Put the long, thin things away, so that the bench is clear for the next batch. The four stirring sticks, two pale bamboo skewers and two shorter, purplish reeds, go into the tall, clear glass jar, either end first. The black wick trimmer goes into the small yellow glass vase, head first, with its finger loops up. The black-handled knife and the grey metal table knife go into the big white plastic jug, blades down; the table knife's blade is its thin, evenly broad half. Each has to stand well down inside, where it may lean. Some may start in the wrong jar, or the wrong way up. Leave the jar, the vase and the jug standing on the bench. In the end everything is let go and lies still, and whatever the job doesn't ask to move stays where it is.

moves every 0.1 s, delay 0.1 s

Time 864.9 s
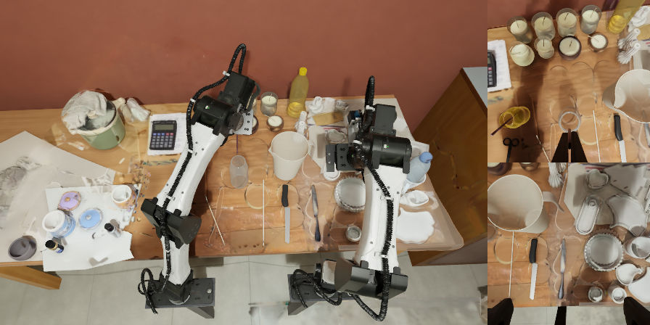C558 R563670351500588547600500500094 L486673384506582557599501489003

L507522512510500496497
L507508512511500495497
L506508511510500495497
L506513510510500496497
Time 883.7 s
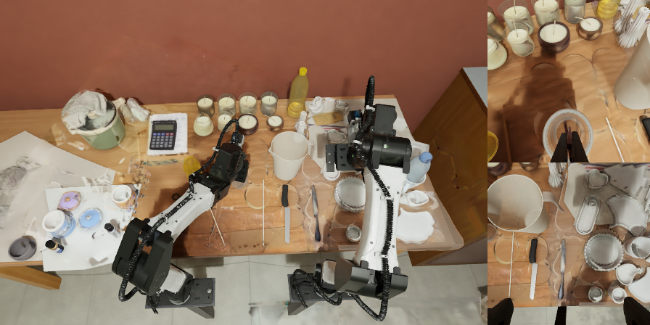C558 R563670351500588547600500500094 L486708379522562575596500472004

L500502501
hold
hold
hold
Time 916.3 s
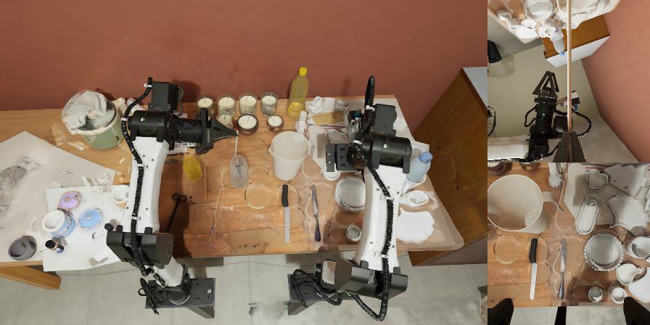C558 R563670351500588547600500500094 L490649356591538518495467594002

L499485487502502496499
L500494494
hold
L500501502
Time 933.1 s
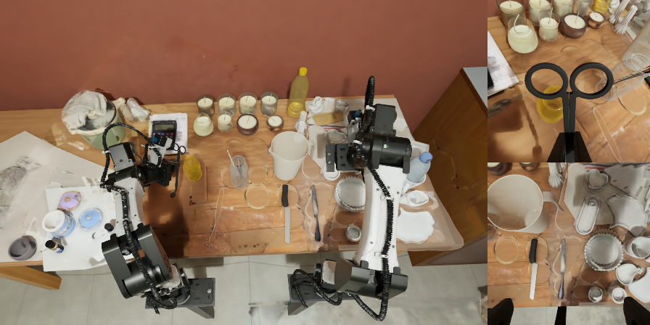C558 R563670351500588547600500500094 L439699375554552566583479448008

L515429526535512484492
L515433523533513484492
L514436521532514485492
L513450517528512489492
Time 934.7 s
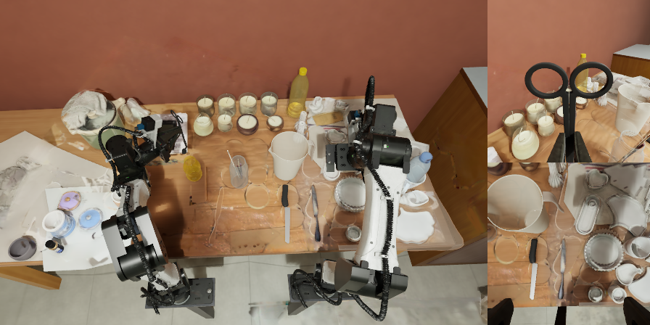C558 R563670351500588547600500500094 L445675389571500570570498429008

L502495499
L500495500
L500496500
L500497500
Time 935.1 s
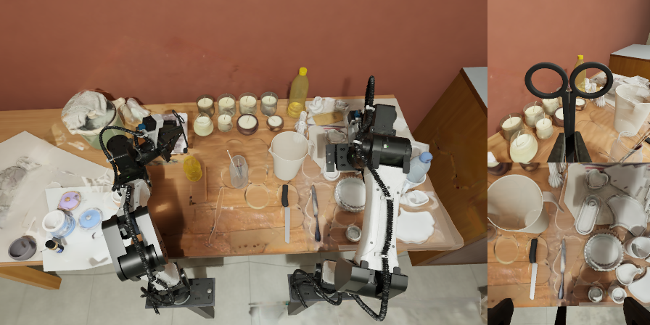C558 R563670351500588547600500500094 L445675389572499569569499428008

L500497500
L500497500
L500497500
L500497501
L499497500
L499497500
L499497500
L499497500
L499497500
L499500501502500500492
L500503501504500501492
L500509501504500501492
L500517501
L501522501
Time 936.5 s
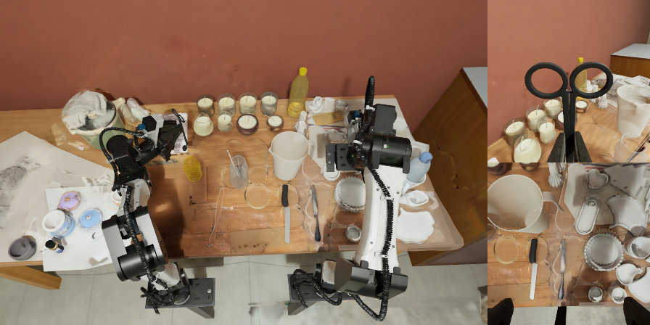C558 R563670351500588547600500500094 L445672389572496569569506428008

L501527501497500498492
L501533501496500498492
L501538500497500498492
L501544500496500498492
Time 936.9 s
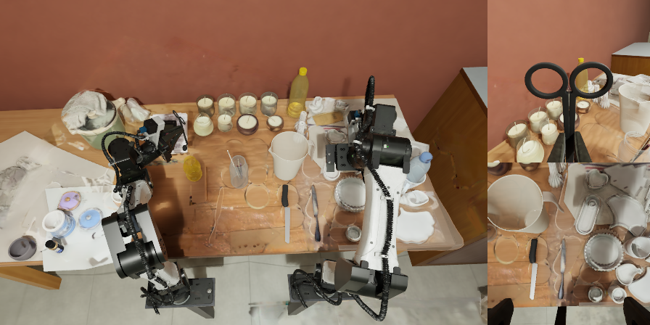C558 R563670351500588547600500500094 L445676389572496569569507428008

L501547500496500498492
L501545500496500498492
L500543499497500498492
L500546497497500498492
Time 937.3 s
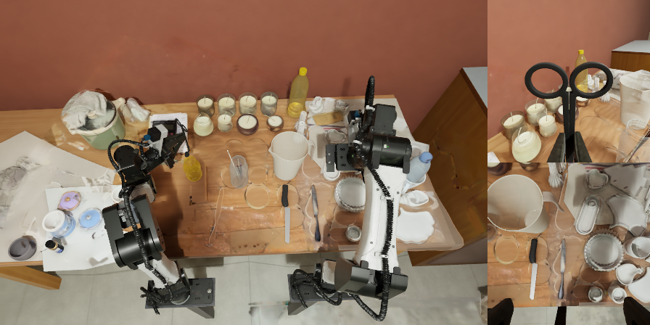C558 R563670351500588547600500500094 L445687389572496569569506428008

L499549495497500499492
L500549495496500498492
L499544495497500498492
L499538495497500499492
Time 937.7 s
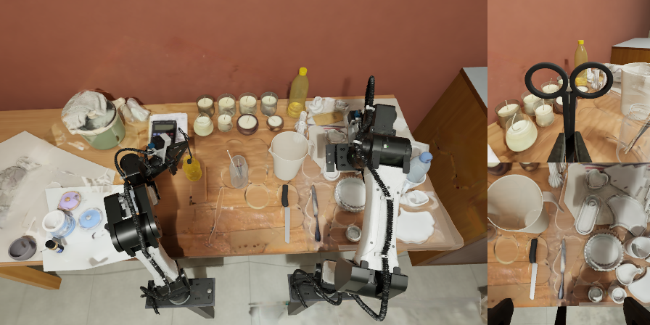C558 R563670351500588547600500500094 L445698390572497569569504428008

L499529495497500499492
L499526494497500499492
L499526494497500499492
L500529494496500498492
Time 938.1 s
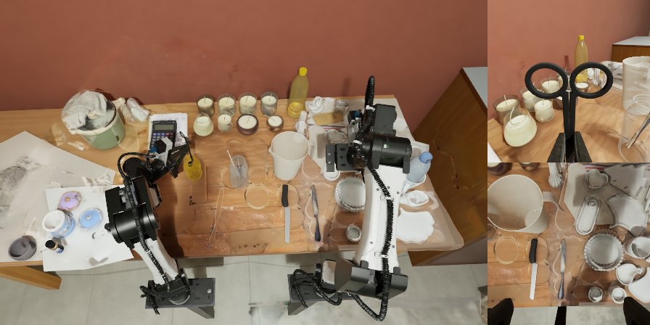C558 R563670351500588547600500500094 L445701390573496569569504428008

L500529494495499498492
L500528493495499498492
L500527493495499498492
L500527493495500498492
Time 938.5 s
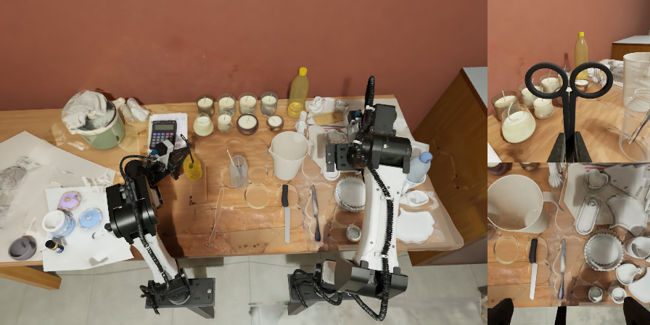C558 R563670351500588547600500500094 L445705390573497569569504428008

L500526494495500498492
L500523493495500498492
L499519493495499498492
L500518493495499498492
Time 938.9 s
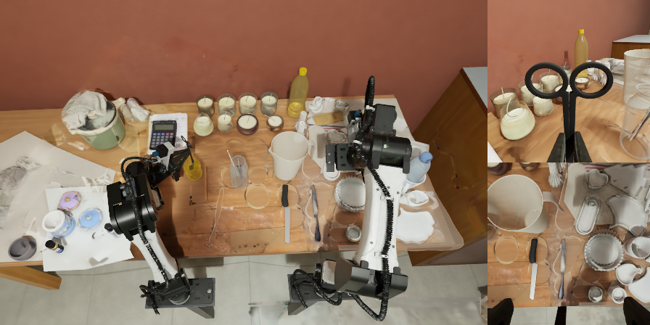C558 R563670351500588547600500500094 L445707390573497569569504428008

L500518493495499498492
L500518493495499498492
L499515495496500498492
L499509497497500499492
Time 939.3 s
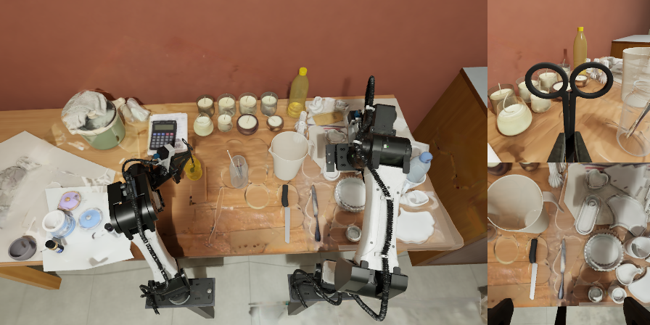C558 R563670351500588547600500500094 L445711389572498569569500427008

L499503499
hold
hold
hold
R498513493498500500460 L500500499500500500540
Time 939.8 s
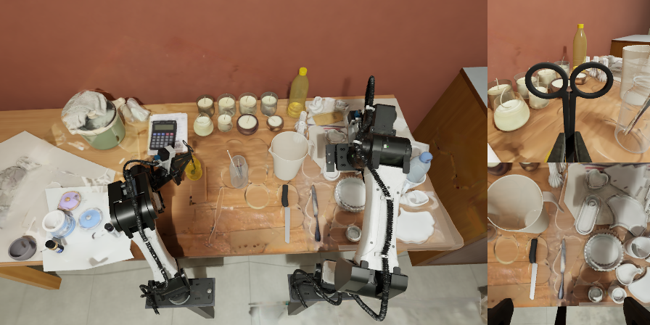C558 R563670351500588547600500500094 L445711389572498569569500427008

R496526486496501500460 L500500499500500500540
R494536481495502500475 L500500499500500500529
R495534481498502499495 L495499495
R495532483499502499500 L490498491
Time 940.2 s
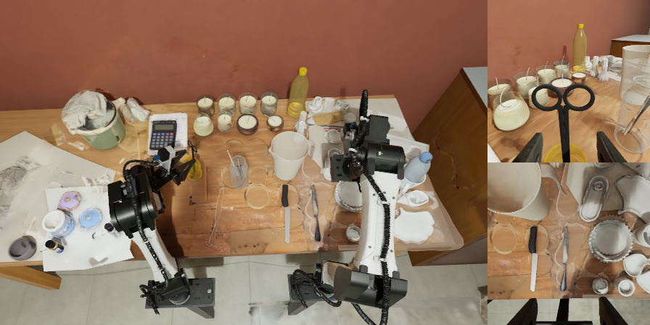C558 R561683344498592539600502500051 L445712388572499569569499428049

R496533484499503498500 L486496487
R498524490500503498500 L489494489
R498526490500503498500 L489486485499500501500
R499528489500504498500 L489479482498498501500
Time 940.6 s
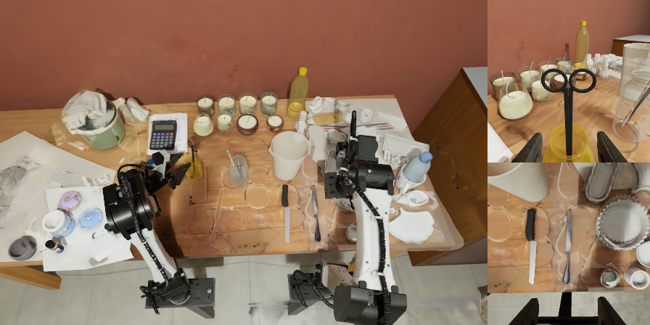C558 R559691339499593536600501499051 L441713385571500570570496429049

R497535485498503498500 L485475478495497501500
R499526489499503498500 L488484483495498500500
R499526490500503498500 L494491487489497499500
R499530489500503498500 L499495488485495498500
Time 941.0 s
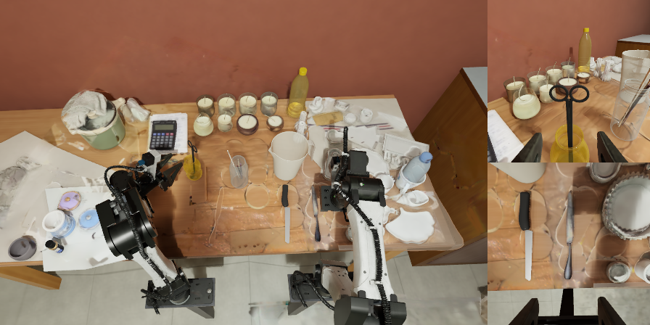C558 R558701333500595532600501498051 L436704380568502573573497432049

R498537484498503498500 L500491488483493499500
R499528489499503498500 L498493491486493500500
R500528491499503498500 L495498493483492500500
R500531491500503498500 L494497496482491500500
